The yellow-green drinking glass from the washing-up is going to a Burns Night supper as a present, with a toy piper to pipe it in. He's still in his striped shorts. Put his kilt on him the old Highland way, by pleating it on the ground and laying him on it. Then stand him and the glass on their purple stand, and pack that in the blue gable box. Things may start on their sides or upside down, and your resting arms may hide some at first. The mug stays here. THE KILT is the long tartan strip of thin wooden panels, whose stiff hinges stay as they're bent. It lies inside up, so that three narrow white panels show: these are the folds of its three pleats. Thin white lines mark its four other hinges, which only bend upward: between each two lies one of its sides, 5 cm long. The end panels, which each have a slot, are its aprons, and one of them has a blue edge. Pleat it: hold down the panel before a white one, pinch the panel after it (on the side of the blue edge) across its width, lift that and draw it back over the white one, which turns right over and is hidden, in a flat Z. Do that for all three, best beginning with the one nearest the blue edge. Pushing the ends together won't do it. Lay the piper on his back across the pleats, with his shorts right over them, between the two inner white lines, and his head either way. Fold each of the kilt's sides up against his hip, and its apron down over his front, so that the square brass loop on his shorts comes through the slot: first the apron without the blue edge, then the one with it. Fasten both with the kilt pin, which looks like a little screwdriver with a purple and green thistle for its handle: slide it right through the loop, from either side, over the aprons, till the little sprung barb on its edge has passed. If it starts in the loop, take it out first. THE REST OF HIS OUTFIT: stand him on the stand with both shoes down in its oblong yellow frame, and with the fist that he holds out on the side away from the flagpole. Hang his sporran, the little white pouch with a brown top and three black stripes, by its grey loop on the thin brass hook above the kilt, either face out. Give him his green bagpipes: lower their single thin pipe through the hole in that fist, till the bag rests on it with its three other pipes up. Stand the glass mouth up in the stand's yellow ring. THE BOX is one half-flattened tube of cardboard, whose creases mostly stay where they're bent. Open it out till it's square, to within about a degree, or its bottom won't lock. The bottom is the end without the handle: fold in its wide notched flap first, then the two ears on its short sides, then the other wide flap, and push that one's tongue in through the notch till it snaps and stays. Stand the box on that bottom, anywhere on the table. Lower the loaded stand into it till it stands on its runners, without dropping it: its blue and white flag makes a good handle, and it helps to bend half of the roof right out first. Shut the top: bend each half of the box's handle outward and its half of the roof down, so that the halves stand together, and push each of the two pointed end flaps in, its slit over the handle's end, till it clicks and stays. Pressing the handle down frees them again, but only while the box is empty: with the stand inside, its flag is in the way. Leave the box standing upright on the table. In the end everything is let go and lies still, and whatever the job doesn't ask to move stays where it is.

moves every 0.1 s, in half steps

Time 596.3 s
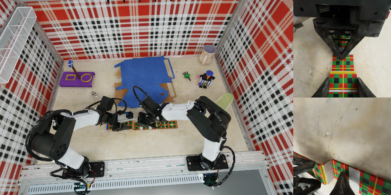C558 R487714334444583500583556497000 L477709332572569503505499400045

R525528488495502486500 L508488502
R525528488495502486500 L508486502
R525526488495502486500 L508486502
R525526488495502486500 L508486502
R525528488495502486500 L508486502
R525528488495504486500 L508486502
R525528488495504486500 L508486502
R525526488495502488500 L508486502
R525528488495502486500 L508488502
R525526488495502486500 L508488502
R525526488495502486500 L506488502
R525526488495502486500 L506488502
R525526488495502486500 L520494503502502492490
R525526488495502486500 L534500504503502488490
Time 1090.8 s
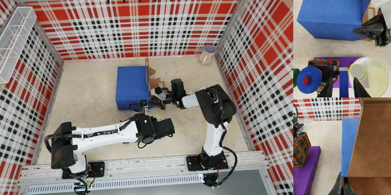C558 R500694361403524495495500600003 L495675326490576564599503512035

R500496500 L498512506
R500496500 L498508504
R500496500 L498504502
R500496500 L498496500500502498500
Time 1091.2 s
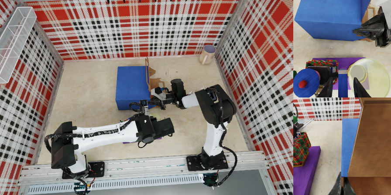C558 R500694361403524495495500600003 L496676326490576564599502512035

R500496500 L498488500
R500496500 L498488498
R500496500 L498488498
R500496500 L498488500
R500496500 L498488500
R500496500 L498488498
R500496500 L498488498
R500496500 L498488500
R500496500 L498488500
R500496500 L498488498
R500496500 L498488498
R500496500 L498488500
R500496500 L498488500
R500496500 L498488498
R500496500 L498488498500500498465
R500496500 L498488500500500498465
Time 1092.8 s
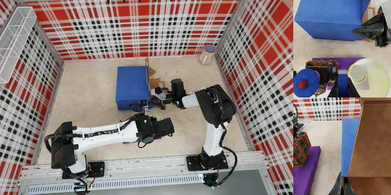C558 R500694361403524495495500600003 L496676326491576564599502513013

R500496500 L498488500500502498486
R500496500 L496490498500504500489
R500496500 L496488498500504500489
R500496500 L496490498500504500489
R500496500 L496490498
R500496500 L496490498
R500496500 L496490498
R500496500 L496490498
R500496500 L496490498
R500496500 L496490498
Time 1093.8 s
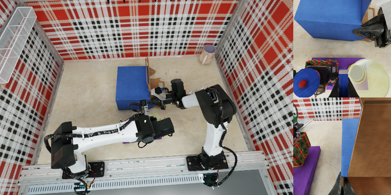C558 R500694361403524495495500600003 L496675326491576564599501513012

R500496500 L496490500
R500496500 L496490502
R500496500 L496492504
R500496500 L496492504
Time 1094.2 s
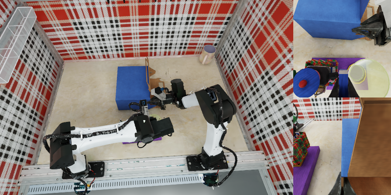C558 R500694361403524495495500600003 L496675326492577563599501511012

R500496500 L496492504
R500496500 L496492504
R500496500 L496492504
R500496500 L495464516514498503490
R500496500 L492438528524496503490
R500496500 L497438522518498503490
R500496500 L503440514512500501490
R500496500 L503424514512500495490
